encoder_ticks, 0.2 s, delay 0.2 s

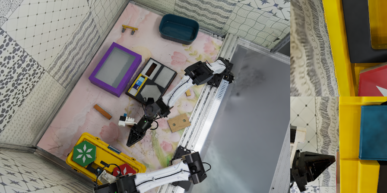R joints 63 140 99 41 -17 89, 266 327 182, 18 98 0, 0 0 -100, 29. L joints 41 84 81 -68 -5 55, 230 529 205, 19 26 -95, -19 -94 -29, 0. Camera 158 376 1189, 14 -28 -95, -89 -45 0
2765,3640,3178,2509,1853,3055,29,2514,3006,2966,1277,1993,2674,0

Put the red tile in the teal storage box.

2765,3640,3178,2509,1853,3055,27,2513,3021,2960,1280,1995,2678,0
